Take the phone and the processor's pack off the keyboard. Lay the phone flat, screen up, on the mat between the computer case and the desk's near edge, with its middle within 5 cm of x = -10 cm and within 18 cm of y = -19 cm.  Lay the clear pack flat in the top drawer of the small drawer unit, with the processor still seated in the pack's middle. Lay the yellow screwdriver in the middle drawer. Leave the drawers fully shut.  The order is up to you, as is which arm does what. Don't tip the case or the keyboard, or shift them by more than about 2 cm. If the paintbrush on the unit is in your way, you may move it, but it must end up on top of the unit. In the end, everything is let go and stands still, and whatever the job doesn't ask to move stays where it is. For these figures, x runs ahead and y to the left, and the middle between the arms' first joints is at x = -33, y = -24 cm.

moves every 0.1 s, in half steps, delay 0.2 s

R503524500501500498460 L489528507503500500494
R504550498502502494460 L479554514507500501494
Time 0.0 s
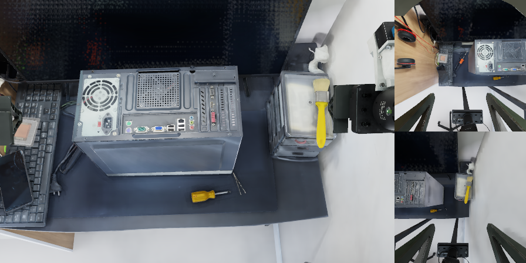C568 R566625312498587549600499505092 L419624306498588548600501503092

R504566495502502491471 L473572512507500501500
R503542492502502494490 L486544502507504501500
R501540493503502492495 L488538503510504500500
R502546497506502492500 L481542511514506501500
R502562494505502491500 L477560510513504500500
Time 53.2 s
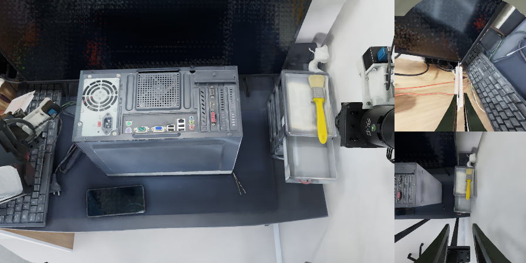C568 R567638311498589546600500503042 L392688339471547584548582470013

L560394448502536507490
L581404451503540512490
L592414453502542517490
L604424457502542520490
L613426462503544522490
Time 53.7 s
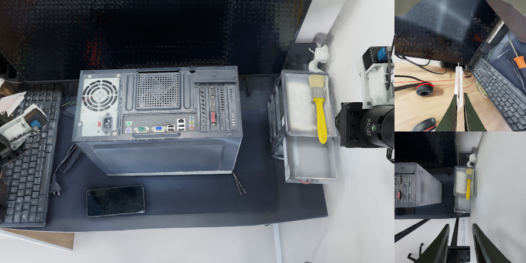C568 R567638311498589546600500503042 L400664325484546587542583464013

L617426464504544524490
L614420464504542524490
L600420476508536522490
L583422484511530521490
L572438485508524519490
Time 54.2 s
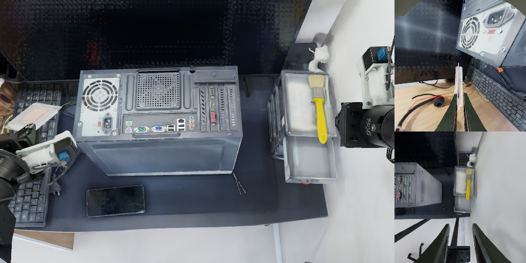C568 R567638311498589546600500503042 L424652314504546589521587455013

L547456491506516515490
L549458492507514513490
L560462488507516513490
L576458483507520513490
L552462492507512511490
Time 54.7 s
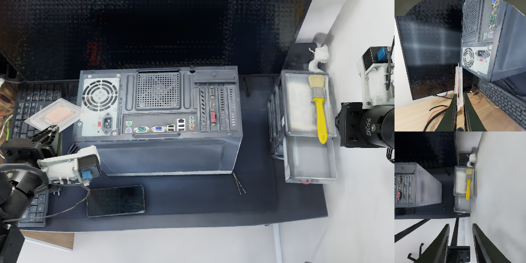C568 R567638311498589546600500503042 L438644309515542589506590457013

L549466495507510511490
L559472493507512511490
L575472488507518511490
L551472494508510506490
L551472496509508505490
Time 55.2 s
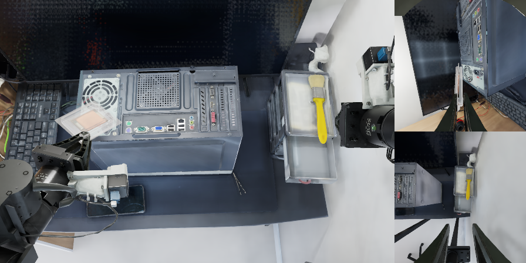C568 R567638311498589546600500503042 L456642304529541587491591460013

L564472496511510506490
L580478491509514507490
L555486497505508506490
L551488499505506506490
L564484496508510506490
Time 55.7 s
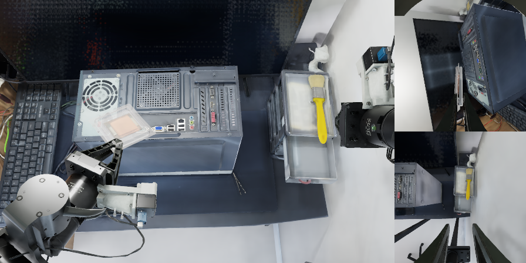C568 R567638311498589546600500503042 L468640301538536585484593467013

L583486491508516506490
L559490495504510508490
L559488495505510509490
L571480494509512507490
L590476489512518507490
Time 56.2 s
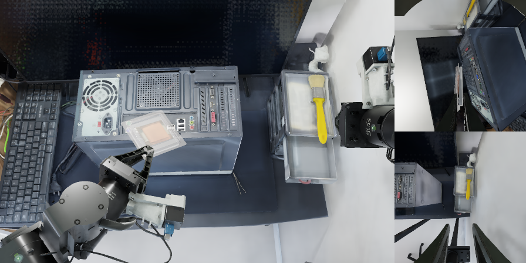C568 R567638311498589546600500503042 L481642299545537581477593471013

L566478493509514507490
L565484495507514508490
L578484495508516506490
L596486491508520506490
L572490492505514506490
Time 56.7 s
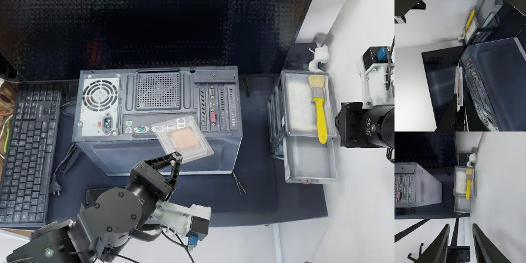C568 R567638311498589546600500503042 L494642296553535577471593478013

L571496497504514505490
L581498497502514501490
L598506495499518502490
L575506495498516503490
L575510495494516501490
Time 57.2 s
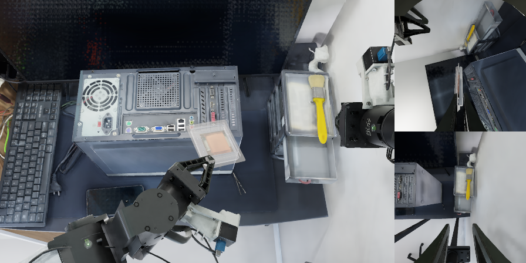C568 R567638311498589546600500503042 L510644295560536571467592482013

L584514497492516497490
L599524496488518496490
L578522495490516497490
L576524496486514495490
L582528498483514492490
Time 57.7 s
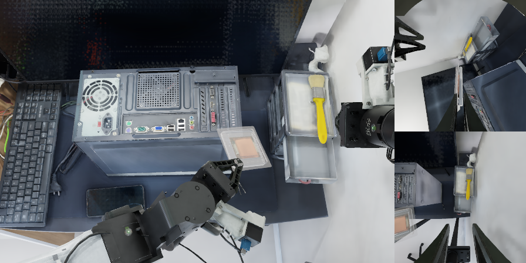C568 R567638311498589546600500503042 L521650296564540565464591480013

L593540501479514491490
L572534498482512494490
L571534500481510492490
L579532503479510488490
L592542506477512487490
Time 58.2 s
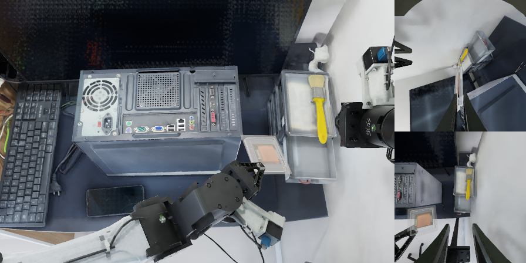C568 R567638311498589546600500503042 L532658296569544557465590473013

L570538501481510492490
L567540502479510494490
L575540505479510491490
L583546511477510490490
L565544508479508494490
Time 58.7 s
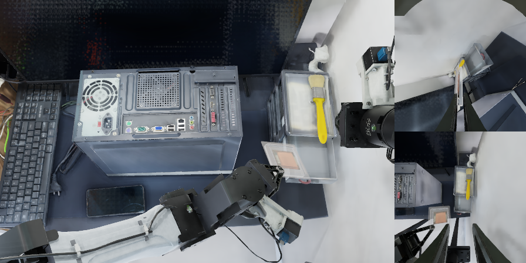C568 R567638311498589546600500503042 L543666297574547548467588465013

L556538506482506494490
L555526507483506492490
L554526506485506493490
L546528506486506495490
L542528505488506496490
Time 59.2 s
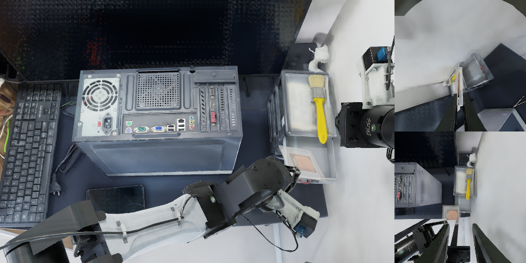C568 R567638311498589546600500503042 L553673299577549541469585457013

L538524507490504497490
L535520507491504495490
L534518506492504497490
L532522505492504497490
L532522505491504498490
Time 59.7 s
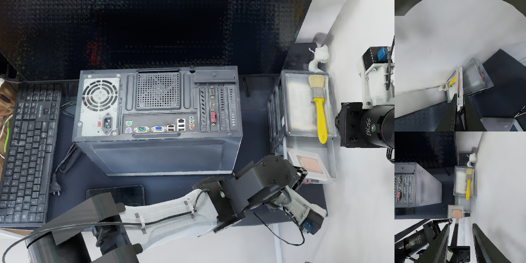C568 R567638311498589546600500503042 L557677299579549536470583453013

L528520504493502499490
L524516506
L520514503
L518516503
L516518502
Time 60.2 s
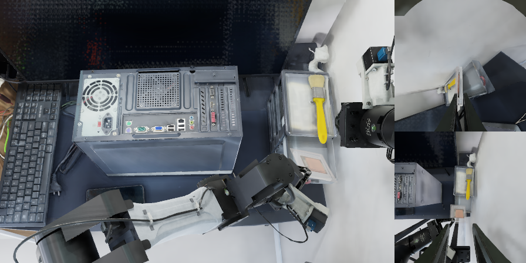C568 R567638311498589546600500503042 L560677299580549535471583452013

L516518502
L512516501
L508508499
L506500499
hold
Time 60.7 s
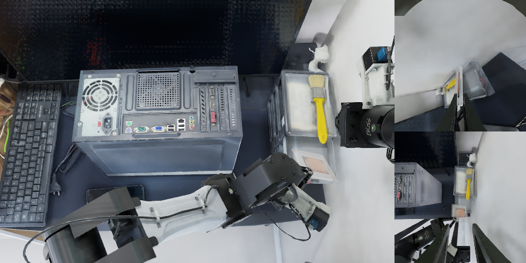C568 R567638311498589546600500503042 L561680300580550534470582451013

hold
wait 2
L508520506497502498490
L517536513495504496490
L517548523492502497490
L509546530492502497490
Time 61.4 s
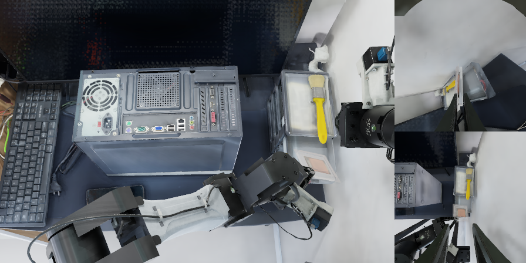C568 R567638311498589546600500503042 L563681300581549533471582450013

L509532535495500496490
L509524535495500496490
L508520532
L504520528
L501514521
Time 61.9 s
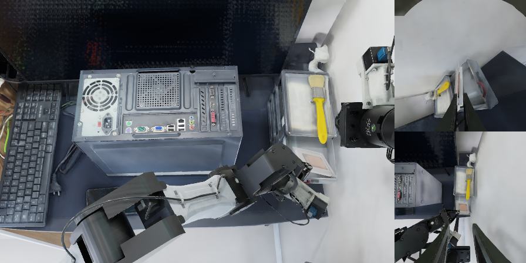C568 R567638311498589546600500503042 L565691307581551530471579446013

L501510518
L502506517
L502504517
L499506517
L499508517
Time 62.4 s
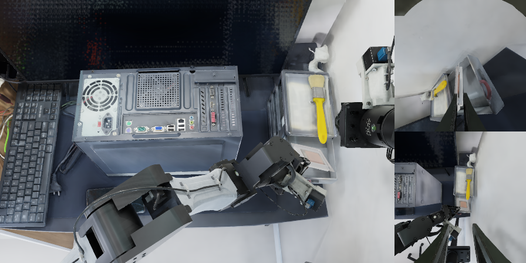C568 R567638311498589546600500503042 L565694310581551530471578445012

L499508517
L497508513
L497508508
L496506505
L496508505
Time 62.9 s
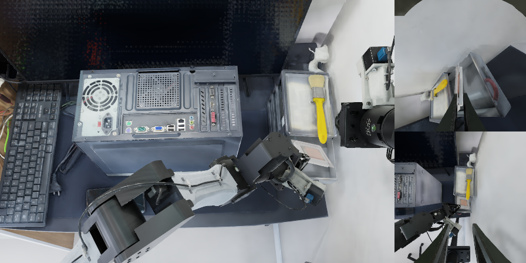C568 R567638311498589546600500503042 L566695313582550530472579445012

L496506505
L496506505
L495506504
L496506502
L496506502
L497506500
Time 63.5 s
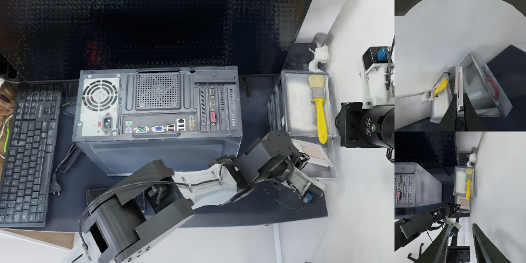C568 R567638311498589546600500503042 L566695313582549530472579446013

L497504500
L498504499
L498504499
L497504500
L498504499
L498504499
L497504500
L498504499
L498504499
L497504500
L498504499
L498504499
L498504499
L498504499
L498504499
L498504499
R500500500500500500460 L498504499497500500514
R500500500500500500460 L498504499497500500514
R500500500500500500483 L498502499497500500511
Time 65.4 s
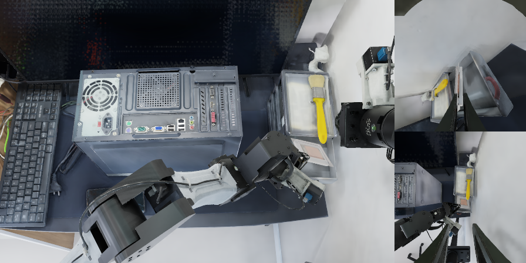C568 R567638311498589546600500503017 L566695313582549530472580446014

hold
L500494500
L500492500
L498484476
L495476451
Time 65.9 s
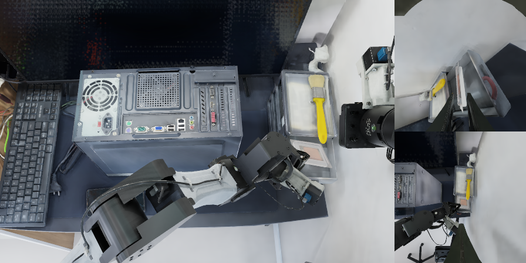C568 R567638311498589546600500503000 L565697313581550529471579446025

L486458433503500500500
L482432422508498499500
L491430443509498495500
R500528503 L483414464515496494500
R502556504498502499500 L468408475518492496500
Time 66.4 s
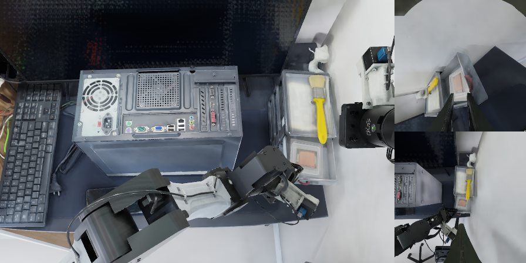C568 R567638311498589546600500503000 L561697304579554529468577444025

R502576501 L454402474520492500500
R501554498 L469414481518494499500
R501552498501504498500 L469416478521496499500
R502556501504504498500 L456424476522496502500
R501572498500506497500 L445420470522496504500
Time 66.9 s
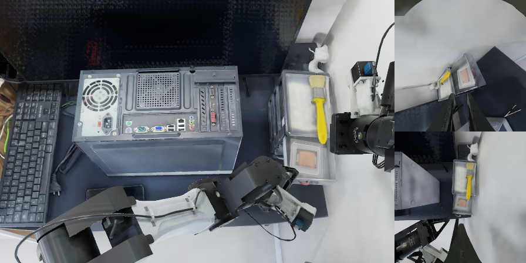C568 R568649312499589545600500503000 L553684300577552537471580448025

R500554497 L464424477522498502500
R498554499 L462422483523498500500
R496560505 L449432484522496504500
R496576502500502497500 L434430481524496506500
R494556498 L455434486520498500500
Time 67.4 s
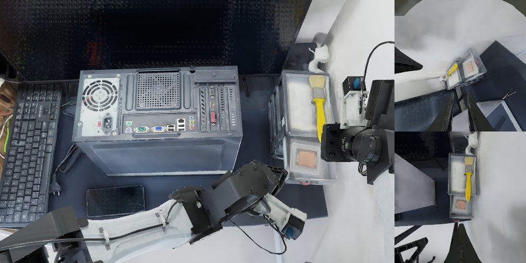C568 R569663313502589545600499500000 L544674297574551544470583454025

R496556499 L453434489520498500500
R499564504500502497500 L443444489519496505500
R497578500 L432442490521496506500
R495566496494502501500 L448442495520498503500
R495538496 L455448496519498502500
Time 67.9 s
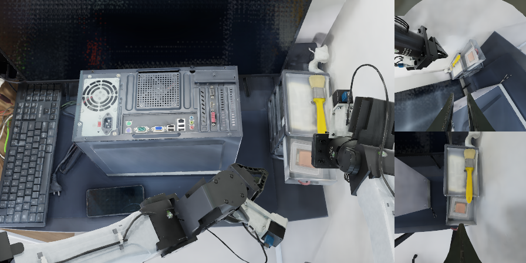C568 R569677314504588547600497498000 L531663294570550551468586460025

R494514501 L456460498516498505500
R495506504 L456466501515496504500
R496506502 L462464503514496501500
R494506501 L468470503513498503500
R494506501 L472476501510498503500
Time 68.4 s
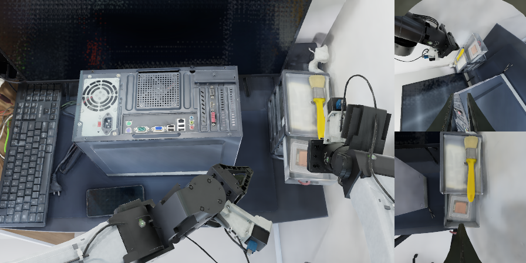C568 R569681313504589545600497497000 L524657293569547555467588465025

R494506501 L474478500510498503500
R497504500 L476478499510498503500
L477478500512498501500
L476478502510500500500
L479482501509500502500
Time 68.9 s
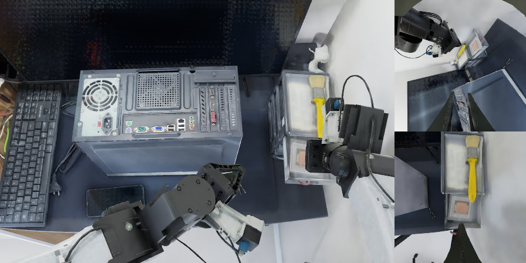C568 R569682313504589545600497498000 L520654293567547557467588467025

L486484499507500501500
L491488498507500501500
L492490497507500501500
L492490497507502501500
L494488498506502499500
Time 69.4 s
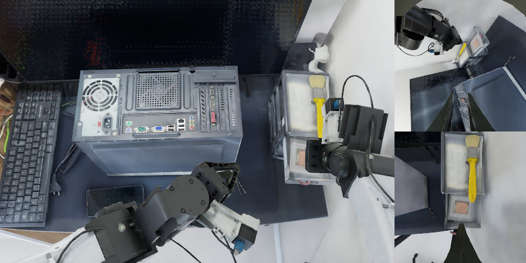C568 R568682313504589545600497497000 L518653294567546559467589468025

L497488498
L498492499
hold
hold
hold
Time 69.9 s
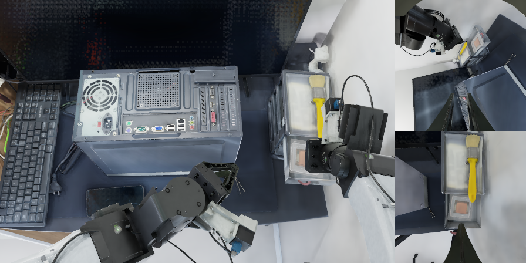C568 R568682313504589545600497497000 L517652293567545559466589471025

hold
R496528512
R493556522
R493556512
R494560508493502499500
R495552519
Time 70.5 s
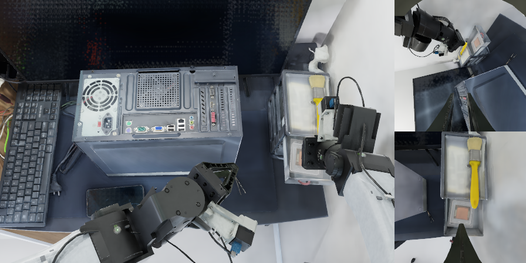C568 R568687316504589546600497498000 L517652293567544559466590471025

R493552515
R496550505
R498540506
R499534504
R500530500
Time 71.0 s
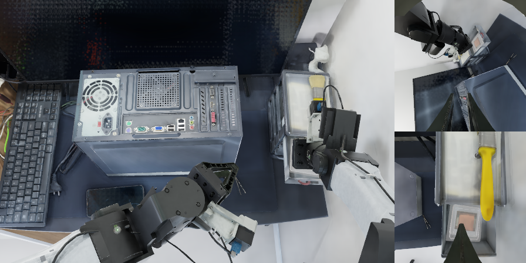C568 R566698320504589546600496498000 L517652293567544559466590471025

R500524500
R500522500
R500520500
R501520498
R501520498
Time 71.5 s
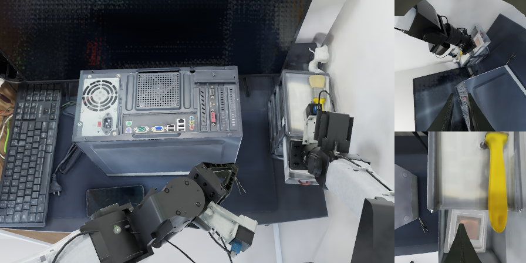C568 R566703321504589545600496498000 L517652293567544559466590471025

R501516498
R501510498
R501506498
hold
hold
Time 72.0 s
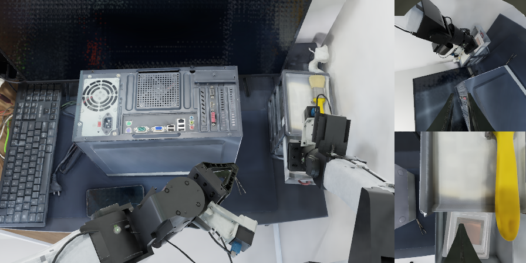C568 R566706321504589545600496498000 L517652293567544559466590471025

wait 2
R503504500
R502504501
R500506500
R501504498
R501502498
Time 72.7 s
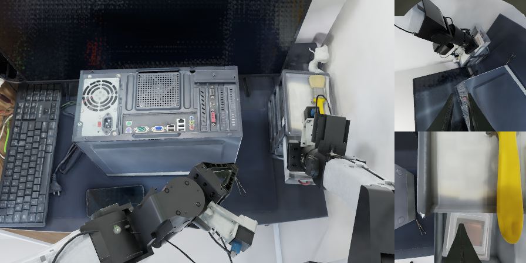C568 R566707321504589545600496498000 L517652293567544559466590471025

R500502497
R500502497
R502502497
R501502498
R500502497
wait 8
R502480491500500497500
R504460485501500496500
R507438478505500491500
R509420485513500487500
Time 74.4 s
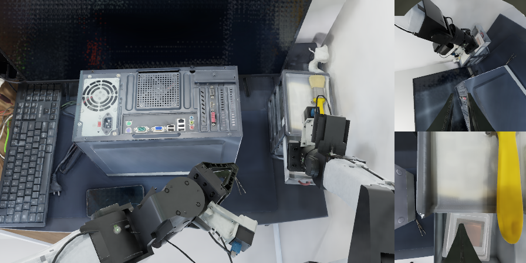C568 R566707317505591541600496497000 L517652293567544559466590471025

R512428469517498485500
R512446449515498487500
R510468455511496489500
R513472454510496487500
R516474444510496487500
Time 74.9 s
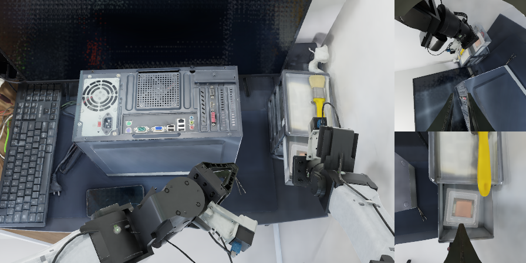C568 R567698307511589545599490496000 L517652293567544559466590471025

R514476450509496489500
R516494467511496486500
R515518471511496486500
R515536481508496486500
R513540500509496489500
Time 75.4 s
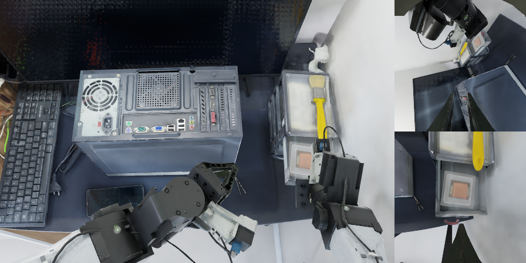C568 R568699295515587547599484497000 L517652293567544559466590471025

R513542510506498489500
R510552503502498491500
R508532519508496493500
R506512538514494495500
R506494558522492494500
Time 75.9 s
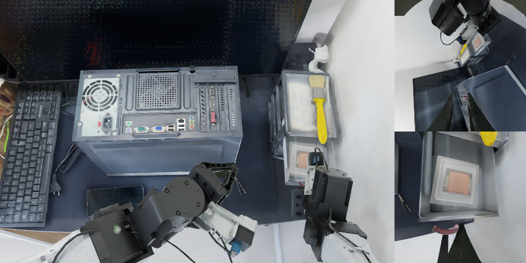C568 R570710296519584550598480496000 L517652293567544559466590471025

R503494561525490497500
R502494570532488497500
R501496577540486498500
R500500576540484498500
R497506566534484499500
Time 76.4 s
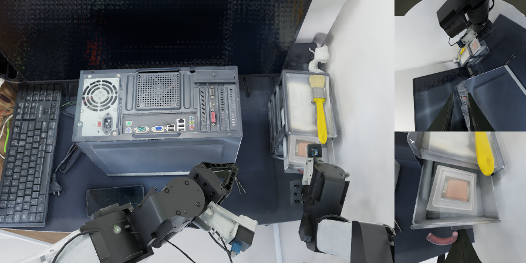C568 R572709308520571567597477495000 L517652293567544559466590471025

R495506549523486500500
R494502546517488501500
R500488556518490499500
R503482558520492498500
R502480550518492496500
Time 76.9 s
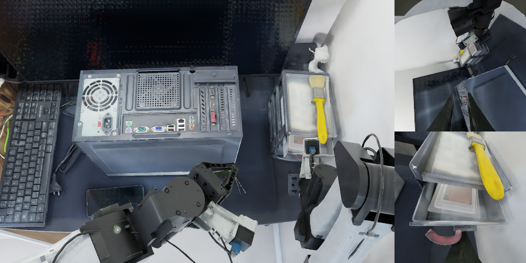C568 R571712317516559579598478496000 L517652293567544559466590471025

R503482545515494497500
R502482542512494497500
R503480545514494498500
R503480545514494498500
R502484542512494497500
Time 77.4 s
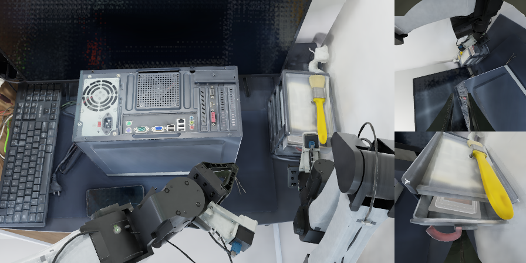C568 R571712322515555582598478496000 L517652293567544559466590471025

R502482540512494497500
R503480532510494497500
R501478528510496497500
R502478527510496497500
R504476528512496497500
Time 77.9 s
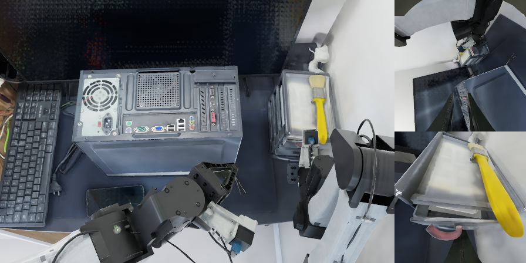C568 R571712325515554583598479497000 L517652293567544559466590471025

R504476528512496497500
R502480524510496497500
R502484517507498498500
R503486510
R501488506
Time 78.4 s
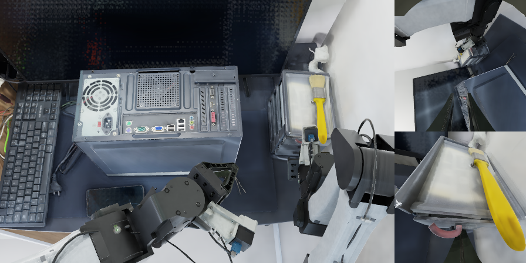C568 R571711327514552585598478498000 L517652293567544559466590471025

R501490506
R501492506
R500494503
R500494503
R500496503
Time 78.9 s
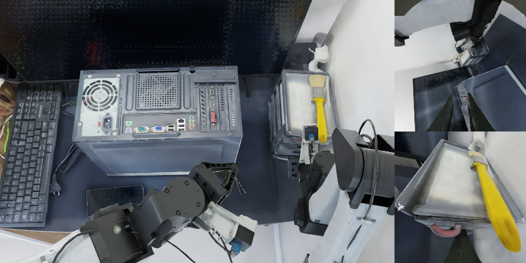C568 R571710328514551585597478498000 L517652293567544559466590471025

hold
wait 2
R500496474490502500540
R498492450479504501540
R495480425473506502529
R495474412472508504507
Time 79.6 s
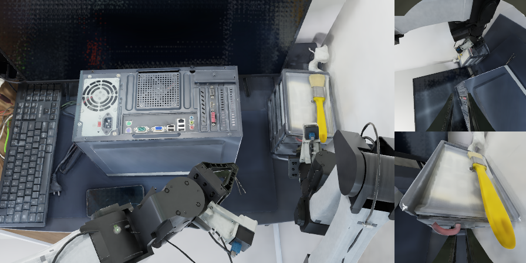C568 R571709327513553584598478498028 L517652293567544559466590471025

R496482426478508503500
R495460422480508510500
R486450403472508516500
R482414405482508519500
R485398422491510521500
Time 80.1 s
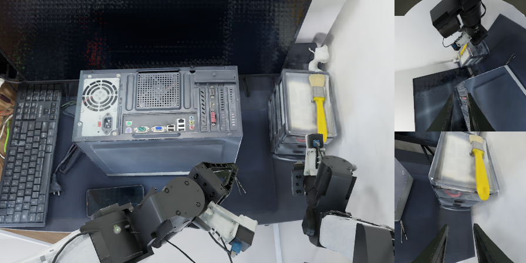C568 R569703310513571570598481501045 L517652293567544559466590471025

R490426464498508516500
R494460495504504511500
R494500498497502508500
R495512491492502507500
R496512492492504507500
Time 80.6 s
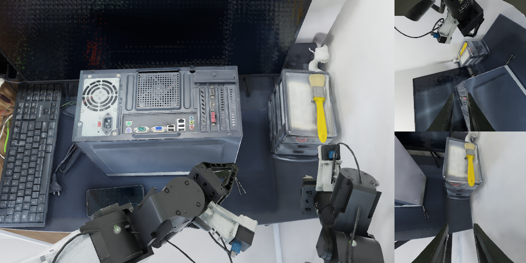C568 R567687299510574567599488499045 L517652293567544559466590471025

R496512492492504507500
R496508495495502506500
R498506496
hold
hold
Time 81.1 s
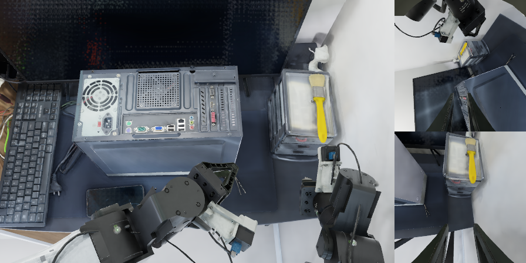C568 R567688298509576565600491498045 L517652293567544559466590471025

hold
hold
hold
hold
hold
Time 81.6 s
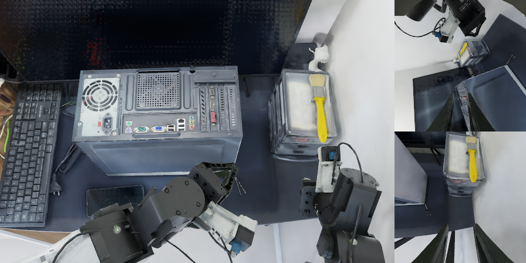C568 R567688297508576564600492498045 L517652293567544559466590471025

hold
hold
hold
hold
hold
